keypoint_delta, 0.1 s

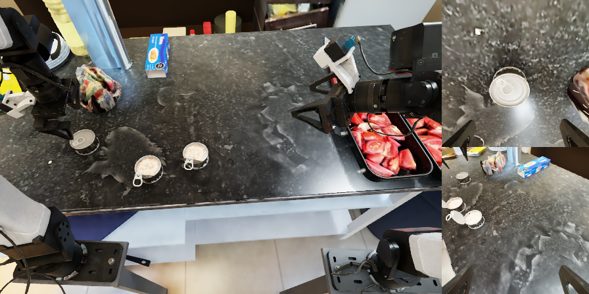R 176 373 370, -72 52 46, 56 4 83, 93. L -371 465 397, -3 100 4, -12 -5 99, 93. Camera 562, -1 83 56, 100 1 0

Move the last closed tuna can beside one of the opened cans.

R505493503499501515516495514 L498509496509507493513494484
